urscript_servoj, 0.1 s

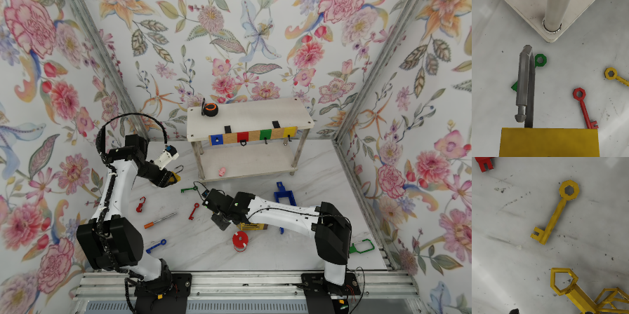R joints 65 110 89 -46 12 14, 222 93 115, 35 26 -90, 74 -67 9, 38. L joints 10 91 88 -72 25 44, 336 299 211, 31 -36 -88, -62 -78 10, 54. Camera -110 31 878, 64 1 -77, 0 -100 -1
servoj([1.1354, 1.9121, 1.5522, -0.8023, 0.2112, 0.2410]) # right
rq_move(150) # right
servoj([0.1823, 1.5826, 1.5278, -1.2559, 0.4277, 0.7691]) # left
rq_move(105) # left

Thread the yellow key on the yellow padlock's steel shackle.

servoj([1.0909, 2.0805, 1.7590, -0.9340, 0.1491, 0.3402]) # right
rq_move(152) # right
servoj([0.1815, 1.5921, 1.5264, -1.2954, 0.4219, 0.7694]) # left
rq_move(217) # left
